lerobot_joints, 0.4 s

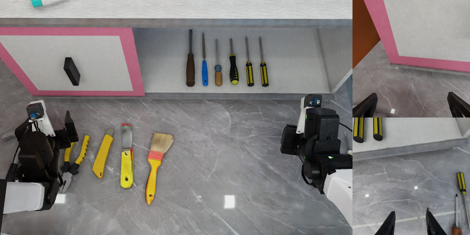R joints 2 70 34 -14 6 8, 319 -312 88, 63 -8 -77, -15 -99 -1, 42. L joints -1 90 15 58 -13 -2, 361 339 84, 92 22 -34, 20 -98 -7, 96. Camera -1 -9 879, 42 1 -91, 0 -100 -1
{"right_j1.pos": 1.5, "right_j2.pos": 70.1, "right_j3.pos": 34.2, "right_j4.pos": -13.6, "right_j5.pos": 5.9, "right_j6.pos": 8.1, "right_grip.pos": 44, "left_j1.pos": -1.1, "left_j2.pos": 90.1, "left_j3.pos": 14.6, "left_j4.pos": 57.8, "left_j5.pos": -13.1, "left_j6.pos": -1.6, "left_grip.pos": 100}

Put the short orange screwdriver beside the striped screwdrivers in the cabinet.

{"right_j1.pos": -8.3, "right_j2.pos": 54.6, "right_j3.pos": 23.9, "right_j4.pos": -18.9, "right_j5.pos": 3.7, "right_j6.pos": 5.1, "right_grip.pos": 50, "left_j1.pos": -1.1, "left_j2.pos": 90.1, "left_j3.pos": 14.6, "left_j4.pos": 57.8, "left_j5.pos": -13.1, "left_j6.pos": -1.6, "left_grip.pos": 100}
